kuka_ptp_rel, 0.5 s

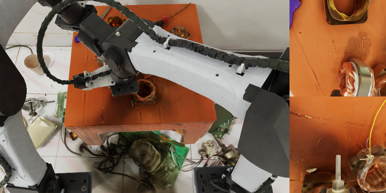R joints 49 109 88 -56 2 -51, 270 57 93, 16 14 -98, 97 17 18, 24. L joints -9 119 105 -65 12 8, 437 147 113, 16 -25 -96, -31 -93 19, 0. Camera 23 8 615, 37 -3 -93, -4 -100 2

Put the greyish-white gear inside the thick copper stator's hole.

R: PTP_REL {A1 0.13, A2 3.48, A3 11.90, A4 -16.74, A5 7.84, A6 -15.33}
R: GRIP(19.1)
